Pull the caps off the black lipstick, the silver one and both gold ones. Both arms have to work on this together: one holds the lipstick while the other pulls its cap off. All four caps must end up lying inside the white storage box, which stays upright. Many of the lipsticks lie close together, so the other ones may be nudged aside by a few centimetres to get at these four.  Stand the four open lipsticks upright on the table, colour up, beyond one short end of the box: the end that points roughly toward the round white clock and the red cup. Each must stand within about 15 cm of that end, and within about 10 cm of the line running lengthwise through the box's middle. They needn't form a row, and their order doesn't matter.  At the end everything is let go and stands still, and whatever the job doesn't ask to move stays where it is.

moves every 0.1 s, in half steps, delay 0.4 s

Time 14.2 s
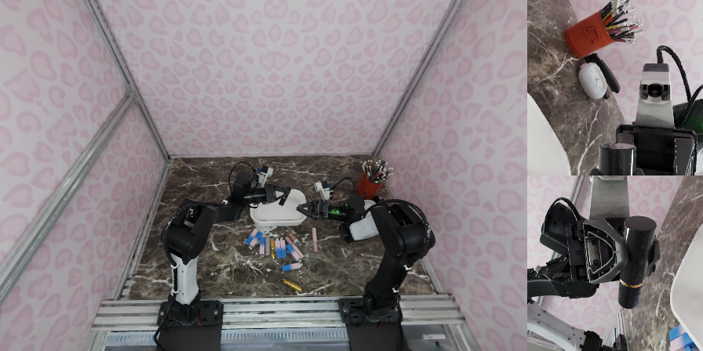C550 R532675359401498514503593537042 L524673375598510518517411458019

L499492498
L497494500
L499494498
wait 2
L498506501
L498508501
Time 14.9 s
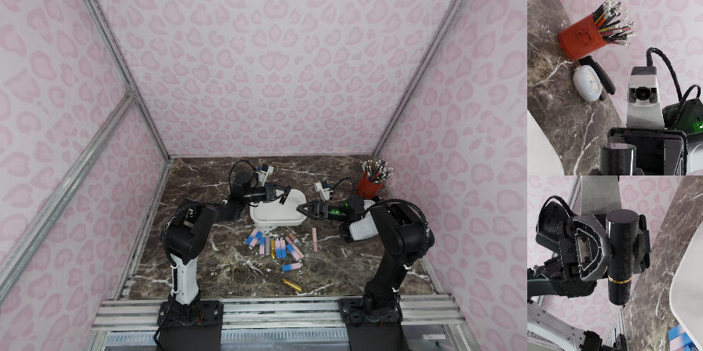C550 R532676359401498514503593537042 L525671375598508518516412455019

L498508501
L500508500
L498506501
L498506501
L498504501
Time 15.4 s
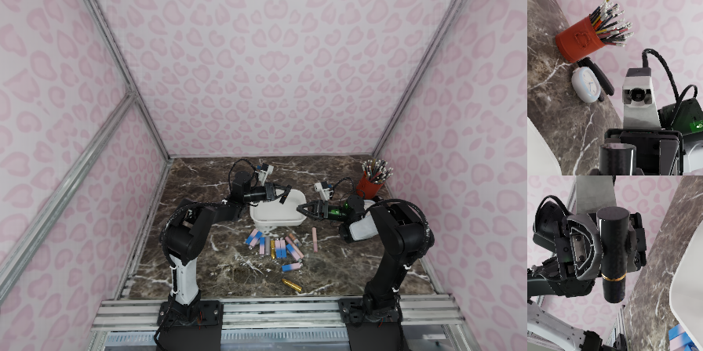C550 R532676359401498514503593537042 L525670375598508518516412454019

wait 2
R486496508
R471494514
R457490523
R453488531
R467490530
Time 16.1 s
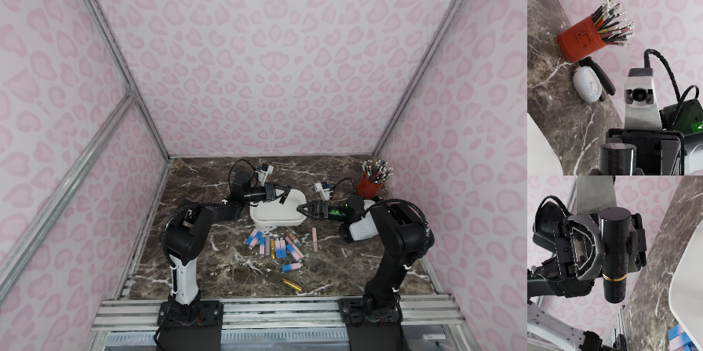C550 R532676359401498515503593536042 L524670375598509518516412455019

R473494528
R476496525
R480496523
R480494520
R482494519
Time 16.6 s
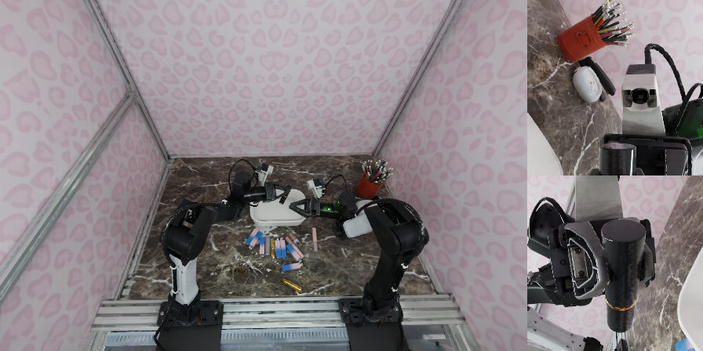C550 R524675361401497513503593537042 L524670375598509518516412455019

R482494519
R482494519
R483494518
R484494515
R487492512
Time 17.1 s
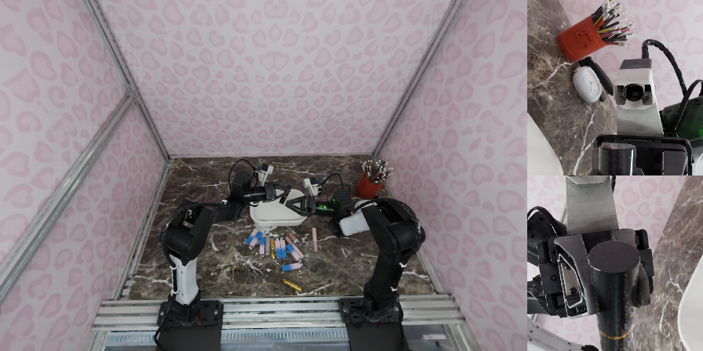C550 R521675363401498514503593536042 L524670375598509518516412455019

R491494512
R496494511
R497494510
R497494510
R497494510
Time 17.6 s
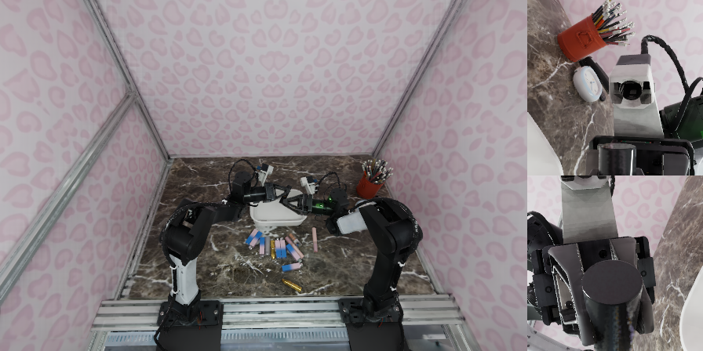C550 R518674365401498515503593536042 L524670375598509518516412455019

R498494507
R498498504
hold
R500500500499500498460
R502500499500500500460
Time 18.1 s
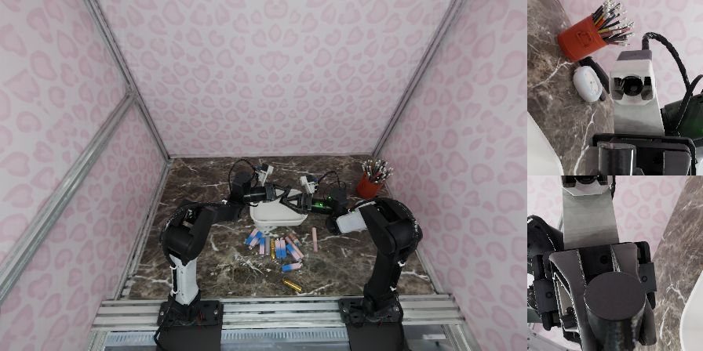C550 R518674366401498515503593536042 L524670375598509518516412455019

R503498498502500499480
R505496496503500500482
R494504479502500499482 L510494517
R487512462502500499482 L519486536
R481516452 L523480548
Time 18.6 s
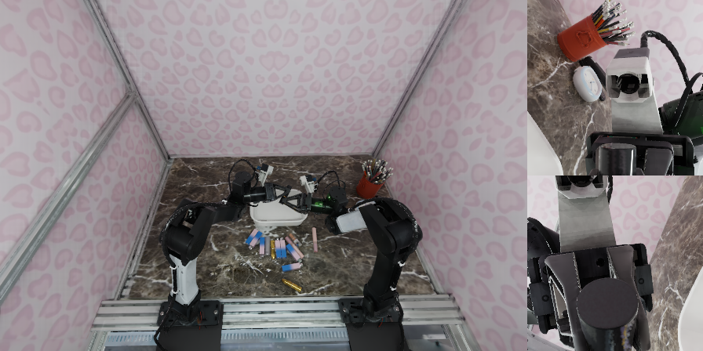C550 R518674366401499515504593536019 L524670375598509518516412455019

R474516439 L525470556
R467514430504490499490 L521462562502492496490
R460514417506482501490 L521454567504486495490
R455516411506474498490 L519452571504482495490
R451520402505468496490 L518450574505478494490
R448522401504464495490 L514452572505474494490
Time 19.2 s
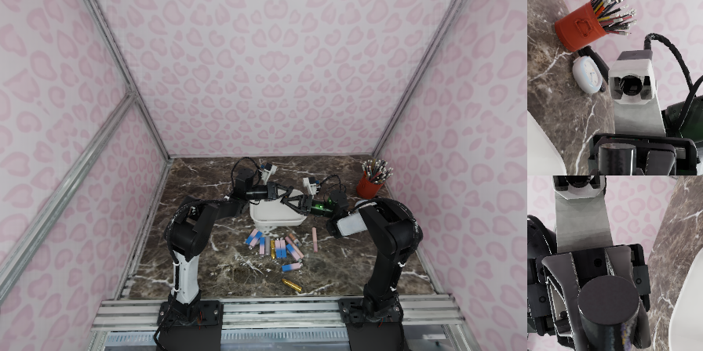C550 R519676367403499526508594533019 L527672376599511510515412455019

R480514440503480498490 L510476543500486497490
R501504474 L507498530496492498490
R504506479 L509500526
R504504479 L509500526
R500502477 L512500526
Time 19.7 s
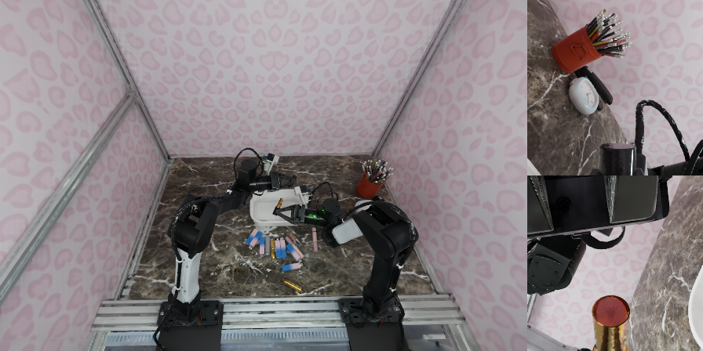C550 R511678356401499516505593535019 L530665384598509516515413454019

R499502478 L510500523
R500500483 L509504518
R502498489 L505508514
R504498492 L506510511
R504498492 L506510511
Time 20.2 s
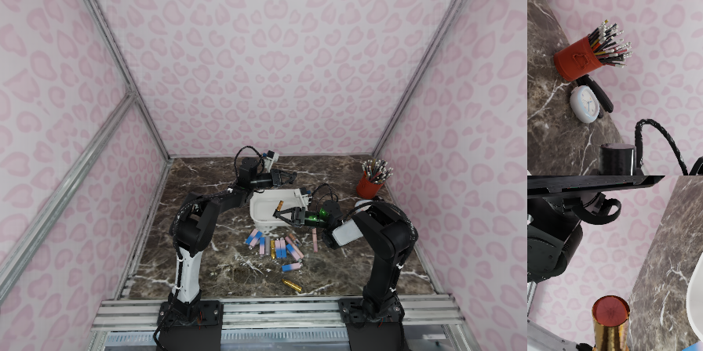C550 R511680354401500515505593535019 L530664387598508518515413454019

R504498492 L506508511
R504498492 L503508510
R502498496 L502504506
hold
hold
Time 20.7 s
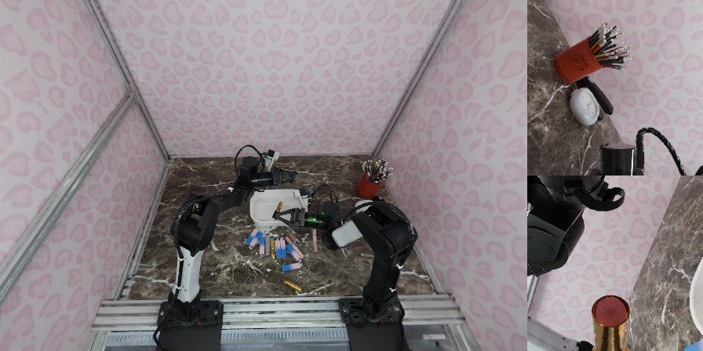C550 R511680353401500515505593536019 L531664388598508518515412455019

hold
hold
hold
R511502494500502497490 L485496504503504508490
R521504492502502496490 L469492508507510512490
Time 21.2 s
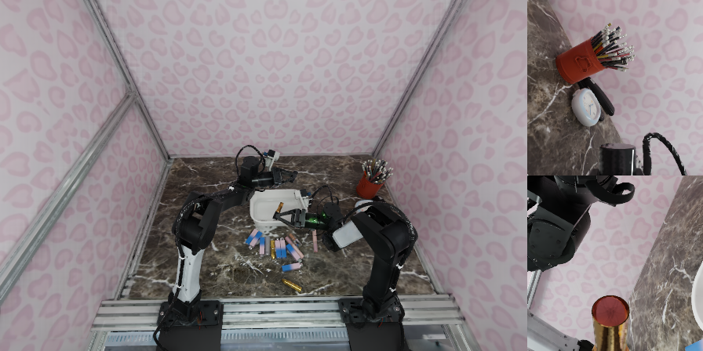C550 R511679352401499515504593537019 L531665389598508518516412456019

R540504493509506488490 L449498496512520523490
R553494497516510485490 L428508481517526532490
R562486503523510480490 L435534454519532538490
R564494505523510478490 L451544429520536540490
R562508506519508476490 L469552416522540539490
R561520504515506474490 L479556416522542539490
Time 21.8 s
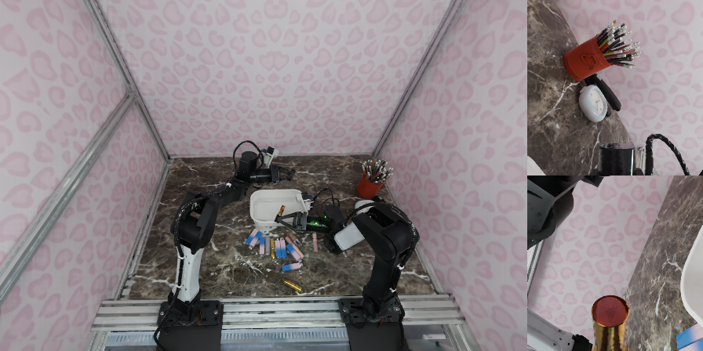C550 R514682350401502517508592538019 L528665391598515516520414453019

R559524505514506475490 L485562424522542539490
R558522507514506475490 L490574430520540540490
R557520509515506474490 L491596439517538542490
R556520511516506475490 L491612444512534546490
R554518515516506475490 L493612450512534546490
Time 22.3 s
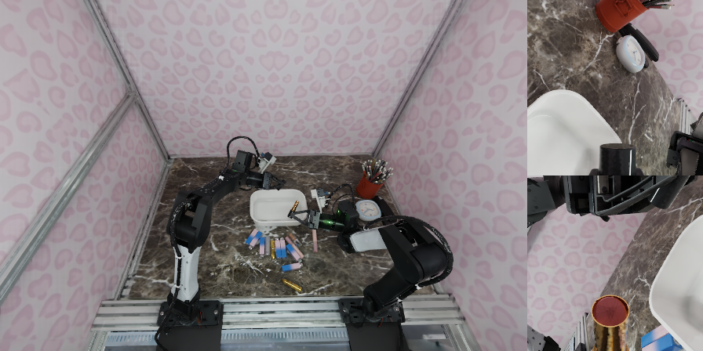C550 R527679354405510528524583551019 L519675385592538502532427440019

R551516521518506477490 L493604458514534545490
R549512528519506478490 L496598465514534545490
R548508534522508479490 L496596468514534545490
R546508538523508478490 L496598471511528537490
R546514541522510476490 L497598472506522528490
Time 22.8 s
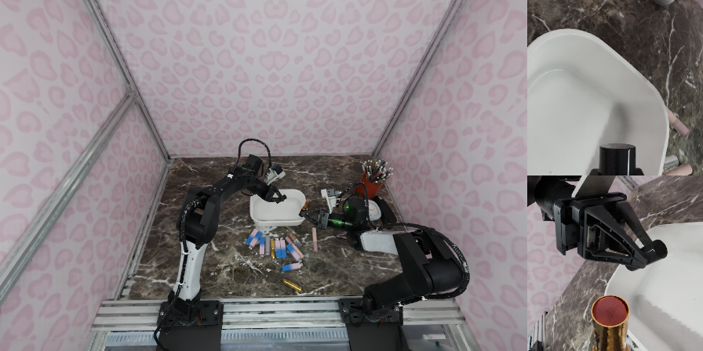C550 R538684358410521537540572556018 L520691377579561489534443426019

R544520545520510477490 L493568478502514519490
R544526545520512477490 L492540483500508510490
R542530546520512477490 L492514489501504504490
R540526550522514476490 L494506489
R538522554525514476490 L495504486
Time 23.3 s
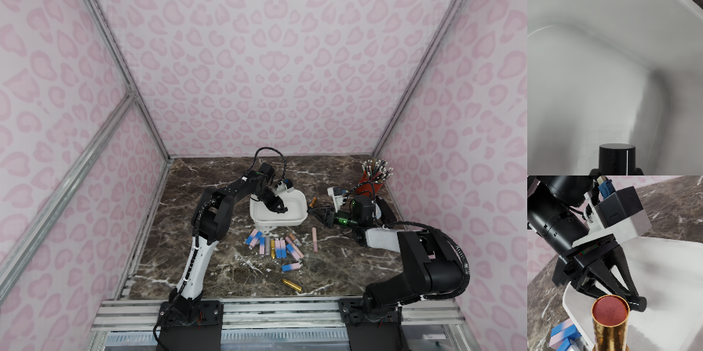C550 R547687364416528546553557562018 L522708374561577484532457416019

R536520558528514477490 L495504484
R533522557529514478490 L496500485496504501517
R532524559529516478490 L497492490497502500517
R529522558529516478490 L494462492499502498515
R528522557532516479490 L490436493
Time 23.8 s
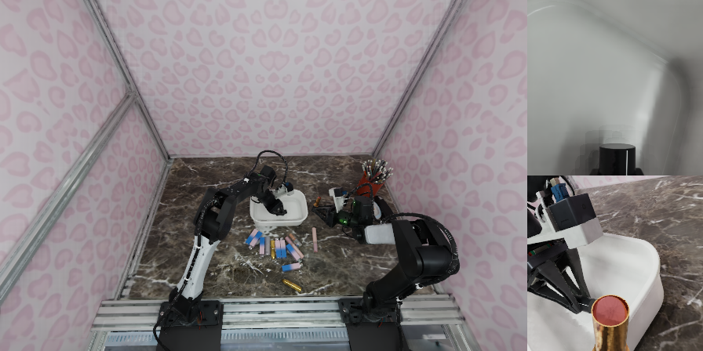C550 R554696371425535555566543562018 L521712373558580484532459415019

R524516552530514480490 L485410484503510500500
R517508545528514481490 L487384480511518502500
R512500539526512485490 L487374472517526502500
R507498535526510485490 L482384456516528505500
R506502528522510486490 L482402436516532508500
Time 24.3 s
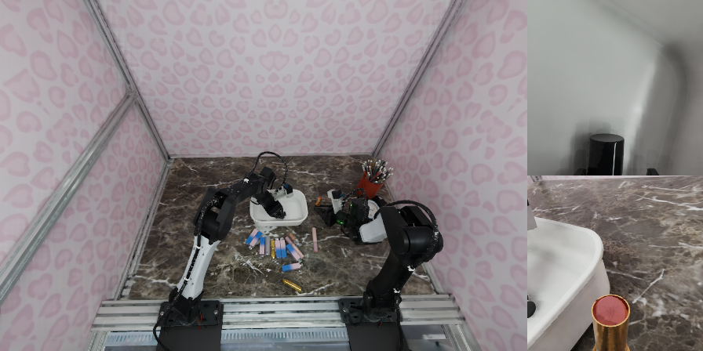C550 R559706378436539566576525559018 L520711371556580480531457415035

R506504525519512486490 L481418422514532509500
R503502520517510490490 L483432415516534511500
R505504516514508492490 L483446408514532512500
R505506514511506494490 L483458405514532512500
R506500511508504497490 L484472432510522510500
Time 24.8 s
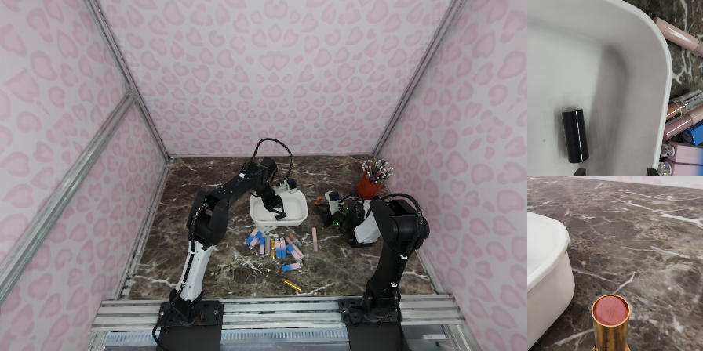C550 R561711383445537575582510556018 L518693366553583480518467407035

R502500509506502498490 L486478435512522509500
R499502508 L488484431513522508500
R498508507 L486486415514526509500
R498508507 L493482440514520505500
R496506508 L498484444517520502500
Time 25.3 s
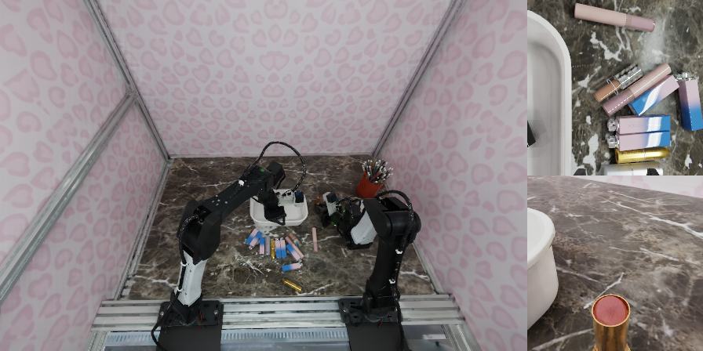C550 R561713385450535579585501553018 L518684349544587478499476403035

R496510508 L497494440516522505500
R496516508 L495504424518524507500
R498514507 L501496444515518504500
R498514504 L501498449517518502500
R498514501494500502490 L501506449517520502500
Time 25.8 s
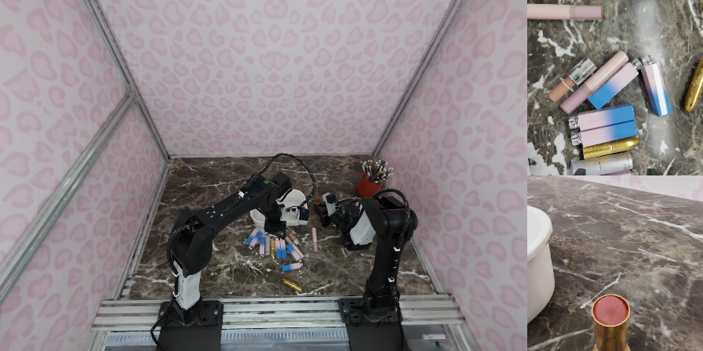C550 R561714385450534580585499553018 L517683335536590478485482403035

R498514501494500502490 L498516434518524504500
R498514501493500500490 L500508447514518502500
R499514498491500502490 L503506460516516501500
R499514498491500502490 L504508469516514501500
R500514497493500500490 L502514469516514501500
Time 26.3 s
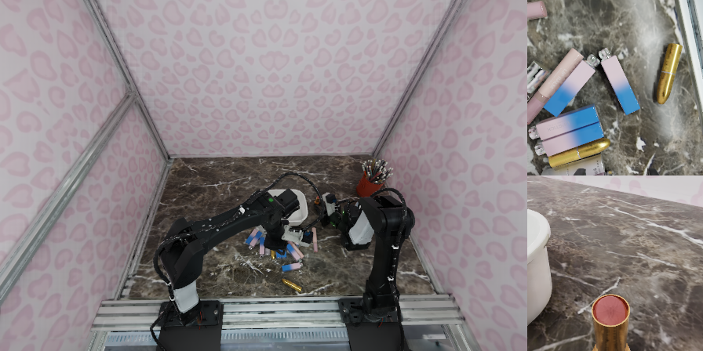C550 R561714386450532581585498553018 L517685321528594479470488405035

R499514496493500500490 L502512466513514500500
R499514496493500500490 L502504483510508500500
R501514494493500500490 L502502493509504498500
R500514493493500500490 L502506496508502497500
R500514493493500500490 L500510493506502498500
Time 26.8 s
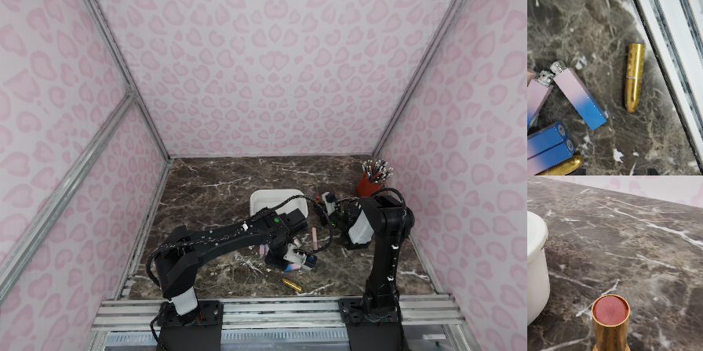C550 R561714387450532581585498553018 L517690310522596482457493410035

R500514493493500500490 L501508492506504498500
R500512493 L504504495506504498500
R500512493 L504504495506504498500
R501510494 L502504493506502498500
R501510494 L500502497
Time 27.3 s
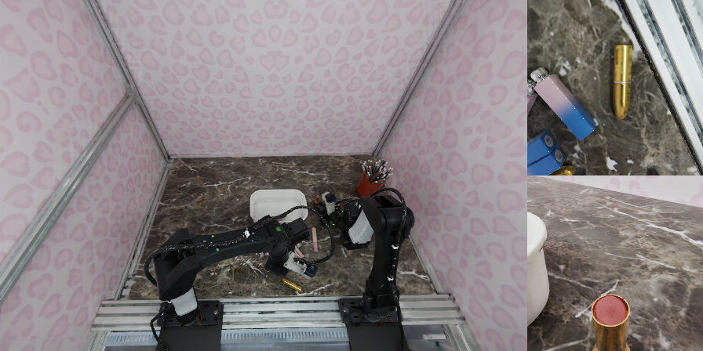C550 R561714387450532581585499553018 L517693307520597484453496412035

R501510494
R501510494 L502494503
R501510494 L500492503
R501510494 L498492501
R501510494 L498492501
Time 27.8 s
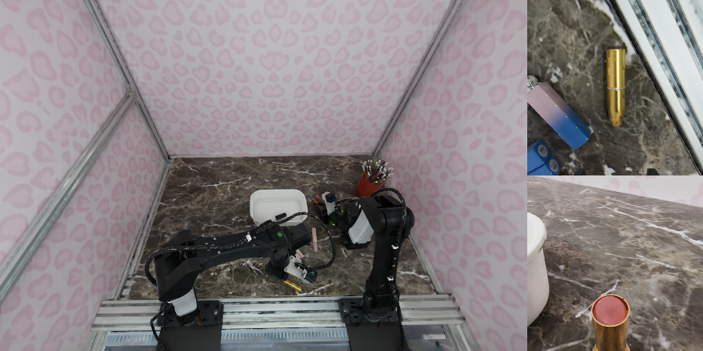C550 R561714387450532581585499553018 L517695305520597486450497413035

R501510494 L500496500
R501510494
R501510494
R501510494
R501504494497500500519 L505514494
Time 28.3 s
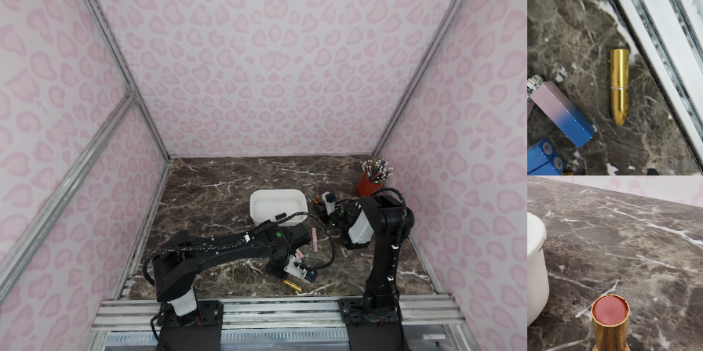C550 R561714387450532581585499553018 L517694306521597487450499413035

R501498494497500500519 L510526490
R501496494497500500516 L514548485
R504488499 L519566486
R515478486 L518574491
R524468472 L519574496
